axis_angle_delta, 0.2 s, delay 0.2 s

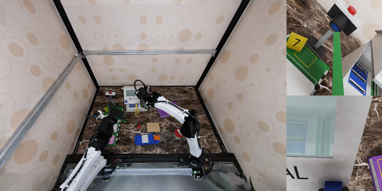R 391 29 202, 64 1 -77, 7 -100 4, 19. L 260 291 205, 92 14 -37, 35 -71 61, 9. Camera -130 60 887, 64 -1 -76, -1 -100 0

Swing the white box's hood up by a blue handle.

right position: 4.7 0.5 8.1; rotation: 0.22 -0.98 -0.01 12.6; gripper: 1.3
left position: 0.0 0.0 0.0; rotation: -0.18 -0.98 0.06 0.1; gripper: 0.1
